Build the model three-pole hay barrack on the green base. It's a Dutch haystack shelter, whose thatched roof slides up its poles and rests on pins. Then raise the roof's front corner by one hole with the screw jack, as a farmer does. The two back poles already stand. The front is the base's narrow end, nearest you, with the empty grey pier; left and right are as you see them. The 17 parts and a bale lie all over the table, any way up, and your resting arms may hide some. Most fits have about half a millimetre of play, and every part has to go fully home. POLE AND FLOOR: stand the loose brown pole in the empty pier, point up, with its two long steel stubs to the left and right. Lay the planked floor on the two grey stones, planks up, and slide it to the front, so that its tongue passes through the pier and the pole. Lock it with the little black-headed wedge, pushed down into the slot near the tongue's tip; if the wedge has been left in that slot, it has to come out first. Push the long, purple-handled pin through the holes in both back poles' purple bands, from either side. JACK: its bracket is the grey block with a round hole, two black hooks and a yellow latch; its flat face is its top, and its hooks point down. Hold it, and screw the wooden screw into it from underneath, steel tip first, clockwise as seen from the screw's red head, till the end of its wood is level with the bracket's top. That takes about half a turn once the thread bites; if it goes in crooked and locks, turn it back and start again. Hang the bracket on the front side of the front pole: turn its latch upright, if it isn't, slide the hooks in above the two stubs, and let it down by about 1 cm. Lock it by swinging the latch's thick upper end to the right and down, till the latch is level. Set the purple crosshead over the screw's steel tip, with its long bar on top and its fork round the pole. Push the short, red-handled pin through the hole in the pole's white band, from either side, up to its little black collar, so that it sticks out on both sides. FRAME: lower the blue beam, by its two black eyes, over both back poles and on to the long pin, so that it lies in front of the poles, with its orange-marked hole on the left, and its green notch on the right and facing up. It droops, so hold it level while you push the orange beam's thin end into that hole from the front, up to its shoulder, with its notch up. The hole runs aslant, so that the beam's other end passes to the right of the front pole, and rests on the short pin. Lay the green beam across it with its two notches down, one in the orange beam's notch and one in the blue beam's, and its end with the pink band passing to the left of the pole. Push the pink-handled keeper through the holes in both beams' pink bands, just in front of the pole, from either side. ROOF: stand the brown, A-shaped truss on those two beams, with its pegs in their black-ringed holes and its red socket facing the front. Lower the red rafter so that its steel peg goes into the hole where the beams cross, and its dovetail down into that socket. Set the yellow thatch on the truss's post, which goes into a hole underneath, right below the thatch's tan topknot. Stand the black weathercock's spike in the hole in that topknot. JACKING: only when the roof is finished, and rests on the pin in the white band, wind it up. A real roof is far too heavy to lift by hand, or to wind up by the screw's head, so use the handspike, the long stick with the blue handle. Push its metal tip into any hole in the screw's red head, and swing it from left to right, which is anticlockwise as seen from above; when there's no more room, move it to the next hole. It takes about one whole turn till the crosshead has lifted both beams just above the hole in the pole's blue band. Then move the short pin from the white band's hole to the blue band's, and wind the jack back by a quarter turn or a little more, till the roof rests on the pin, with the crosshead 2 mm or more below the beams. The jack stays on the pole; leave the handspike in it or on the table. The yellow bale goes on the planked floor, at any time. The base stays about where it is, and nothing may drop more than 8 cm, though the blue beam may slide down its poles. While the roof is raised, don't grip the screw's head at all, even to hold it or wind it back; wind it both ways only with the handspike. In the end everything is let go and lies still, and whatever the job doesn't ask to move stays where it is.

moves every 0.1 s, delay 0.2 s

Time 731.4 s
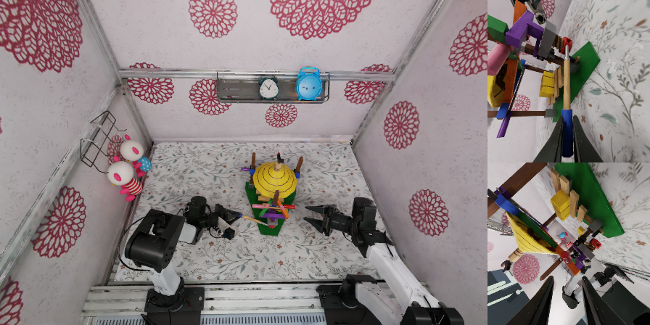C552 R560685341418535545492570429040 L500710349589533531485586451015

L497502512502497502490
L497502512502497501490
L497503511501497501490
L497502510501497502490
L497500508502497502490
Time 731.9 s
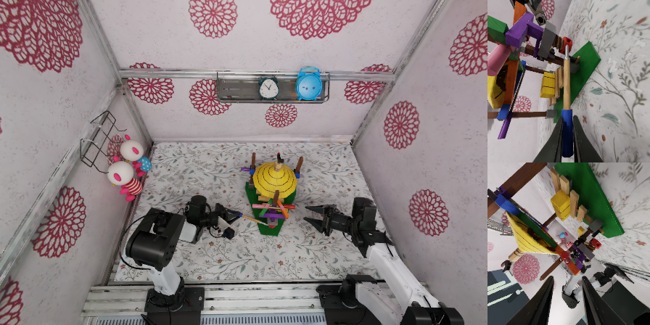C552 R560685341418535545492570429040 L500710349590533530484586452015

L498500506501497501490
L498500505501497501490
L498500505501497501490
L498500505500497501490
L498500504
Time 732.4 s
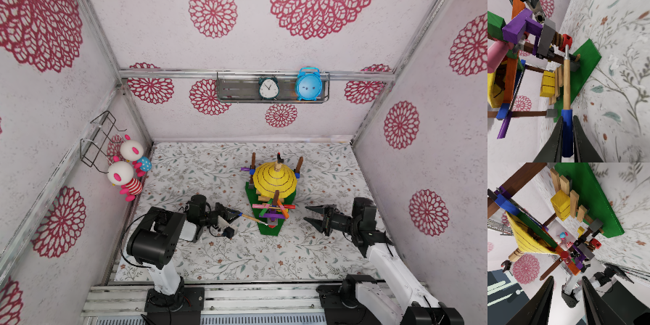C552 R560685341418535545492570429040 L500710350589533530484587452015

L499500503
L499499503
L501499499
L503501489498505498490
L504502487497506498490
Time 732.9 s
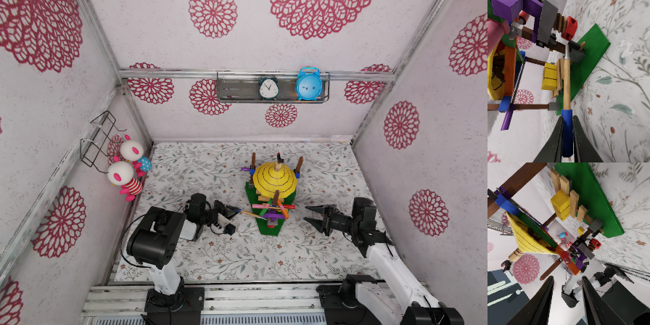C552 R560685341418535545492570429040 L499710355586535538485587454015

L504502487497506498490
L503502488498505498490
L502503490498504499490
L501503492
L501502496
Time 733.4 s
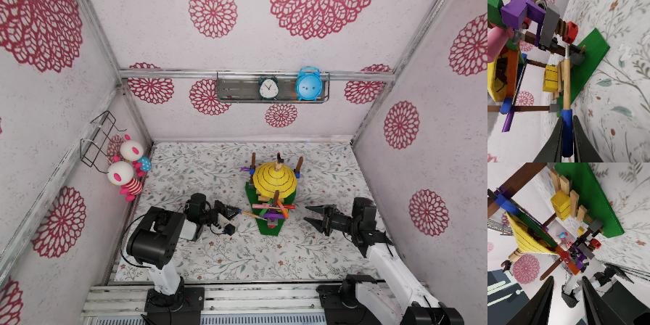C552 R560685341418535545492570429040 L499710353588534535485587453015

L500502498
L500502499
hold
hold
L504501498499502500490
